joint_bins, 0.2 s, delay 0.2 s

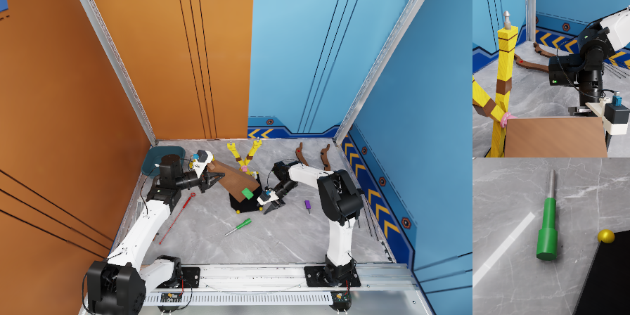R joints 22 116 77 -60 -49 -106, 259 -57 56, -39 66 -64, 84 54 4, 45. L joints -9 65 50 -6 54 12, 299 118 284, 42 -88 -22, -89 -44 8, 33. Camera -129 51 876, 64 1 -76, 0 -100 -1

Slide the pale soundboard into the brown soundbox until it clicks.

128 129 130 126 129 127 118 126 131 122 145 126 144 0
